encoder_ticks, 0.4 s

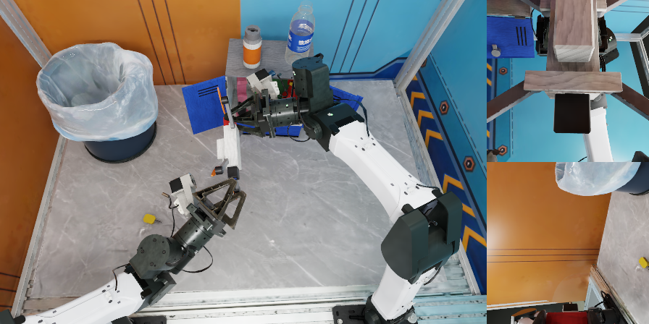R joints 22 109 98 -16 -63 60, 397 23 308, 3 98 -21, 9 -21 -97, 28. L joints -51 68 23 57 -4 -91, 241 20 284, 66 -72 23, -12 20 97, 93. Camera 2 18 860, 47 -3 -88, -5 -100 0
2304,3288,3165,1861,1330,2731,28,1463,2817,2315,2700,2007,1008,93

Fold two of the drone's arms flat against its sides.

2304,3288,3165,1861,1330,2731,0,1481,2838,2325,2723,2035,1001,93
